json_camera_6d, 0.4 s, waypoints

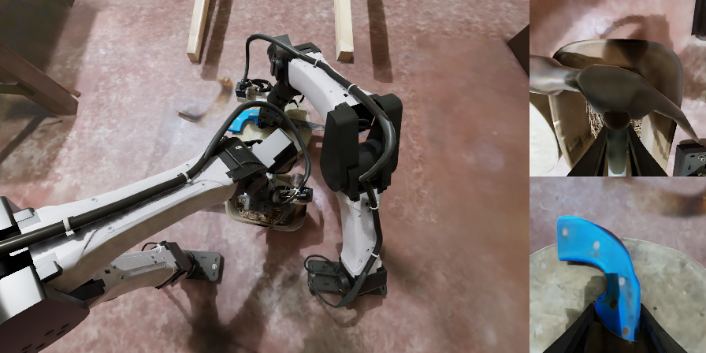R -5 -188 626, -40 23 89, 19 -92 33, 54. L 12 60 520, 25 36 90, -15 93 -33, 22. Camera 599, -3 -32 -95
{"right": {"position": [-0.005, -0.188, 0.626], "rotation": [-0.896, -0.303, -0.325, 0.194, -0.925, 0.328], "gripper": 0.054}, "left": {"position": [0.012, 0.060, 0.520], "rotation": [0.957, 0.054, -0.286, -0.151, 0.932, -0.329], "gripper": 0.022}}

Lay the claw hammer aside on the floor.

{"right": {"position": [-0.002, -0.194, 0.606], "rotation": [-0.895, -0.305, -0.324, 0.197, -0.925, 0.326], "gripper": 0.013}, "left": {"position": [0.012, 0.052, 0.502], "rotation": [0.953, 0.048, -0.298, -0.148, 0.935, -0.321], "gripper": 0.000}}
